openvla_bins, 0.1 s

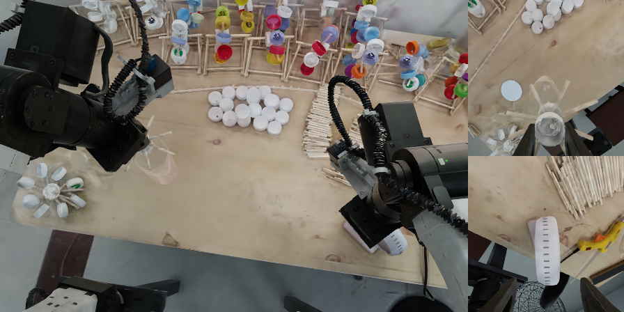R 234 91 547, 24 29 93, 80 -60 -2, 66. L -148 -30 507, 24 8 97, 70 68 -22, 29. Camera 700, 0 -31 -95

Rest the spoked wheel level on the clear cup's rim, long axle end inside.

128 128 128 128 128 128 180 128 128 128 128 128 128 47
